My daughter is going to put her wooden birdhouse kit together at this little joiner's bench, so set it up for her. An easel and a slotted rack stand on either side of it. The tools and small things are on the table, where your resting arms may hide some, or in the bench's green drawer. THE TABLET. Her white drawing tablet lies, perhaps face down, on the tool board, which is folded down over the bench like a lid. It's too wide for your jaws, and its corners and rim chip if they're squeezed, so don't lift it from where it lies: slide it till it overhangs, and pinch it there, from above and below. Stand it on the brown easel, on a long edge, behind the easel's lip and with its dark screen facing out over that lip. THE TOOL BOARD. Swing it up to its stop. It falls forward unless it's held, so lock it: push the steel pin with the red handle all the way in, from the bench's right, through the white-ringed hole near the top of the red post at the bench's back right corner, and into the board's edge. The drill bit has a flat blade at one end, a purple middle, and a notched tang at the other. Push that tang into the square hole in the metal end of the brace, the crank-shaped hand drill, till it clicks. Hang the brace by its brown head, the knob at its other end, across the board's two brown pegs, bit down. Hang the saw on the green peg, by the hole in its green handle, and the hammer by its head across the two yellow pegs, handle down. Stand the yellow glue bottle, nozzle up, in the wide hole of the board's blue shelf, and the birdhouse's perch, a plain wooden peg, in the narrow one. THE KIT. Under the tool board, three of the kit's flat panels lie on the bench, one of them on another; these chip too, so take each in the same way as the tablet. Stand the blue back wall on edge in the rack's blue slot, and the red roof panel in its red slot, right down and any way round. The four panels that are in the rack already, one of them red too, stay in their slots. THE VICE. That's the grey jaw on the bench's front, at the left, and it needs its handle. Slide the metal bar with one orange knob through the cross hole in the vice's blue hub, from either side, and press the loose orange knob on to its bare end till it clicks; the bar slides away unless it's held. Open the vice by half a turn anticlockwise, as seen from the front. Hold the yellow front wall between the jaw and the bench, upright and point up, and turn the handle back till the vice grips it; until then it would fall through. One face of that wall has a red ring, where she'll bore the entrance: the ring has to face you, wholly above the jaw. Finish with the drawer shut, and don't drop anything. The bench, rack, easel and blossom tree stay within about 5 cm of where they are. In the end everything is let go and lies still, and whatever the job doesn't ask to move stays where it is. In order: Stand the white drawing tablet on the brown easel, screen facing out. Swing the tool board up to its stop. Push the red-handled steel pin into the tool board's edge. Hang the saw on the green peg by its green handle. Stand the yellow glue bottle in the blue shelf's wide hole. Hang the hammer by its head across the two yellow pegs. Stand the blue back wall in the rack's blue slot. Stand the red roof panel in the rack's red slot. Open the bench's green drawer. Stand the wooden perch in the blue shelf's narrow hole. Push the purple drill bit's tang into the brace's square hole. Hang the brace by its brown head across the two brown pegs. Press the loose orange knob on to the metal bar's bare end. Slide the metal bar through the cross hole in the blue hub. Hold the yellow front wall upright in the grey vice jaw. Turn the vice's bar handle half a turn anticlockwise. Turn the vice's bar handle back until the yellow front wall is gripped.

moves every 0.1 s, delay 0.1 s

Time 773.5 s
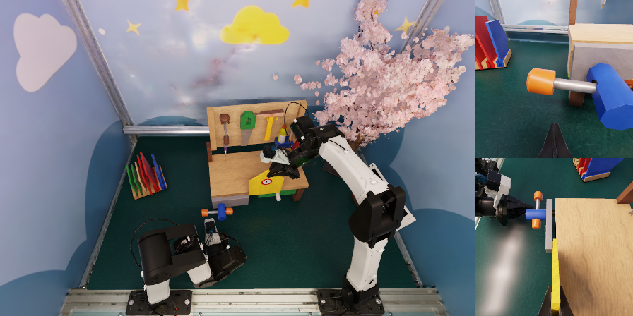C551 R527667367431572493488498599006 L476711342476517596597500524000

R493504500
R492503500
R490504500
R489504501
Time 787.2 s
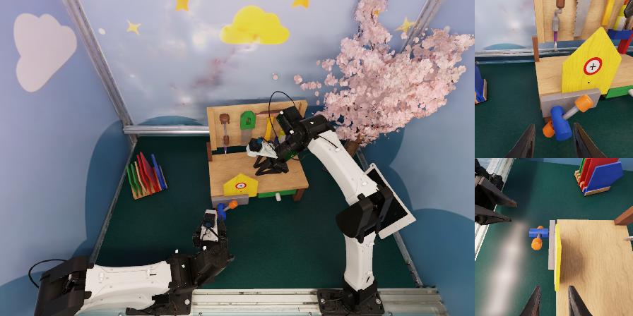C551 R516658365431572491486499599030 L483681335507517598600501493040

hold
hold
hold
hold
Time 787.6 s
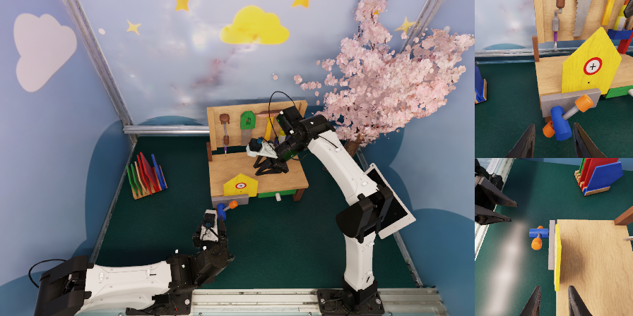C551 R516658365431572491486499599030 L483681335507517598600501493040

hold
hold
hold
hold
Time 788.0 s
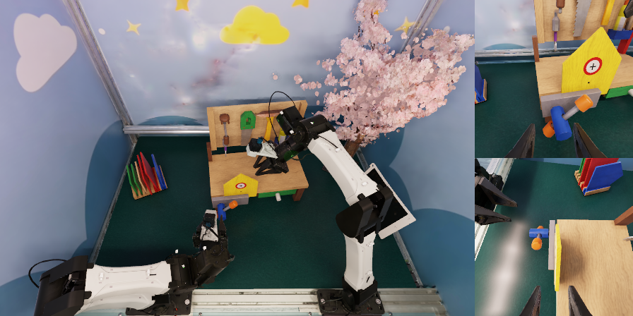C551 R516658365431572491486499599030 L483681335507517598600501493040

hold
hold
hold
hold
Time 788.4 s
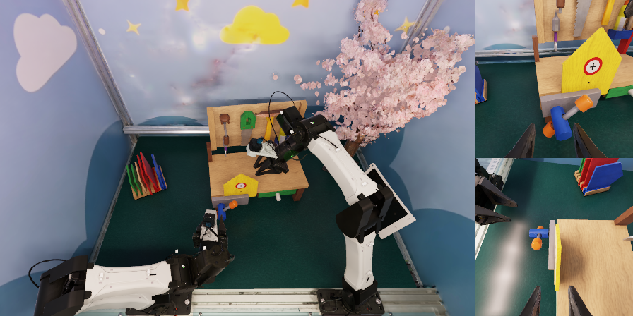C551 R516658365431572491486499599030 L483681335507517598600501493040

done
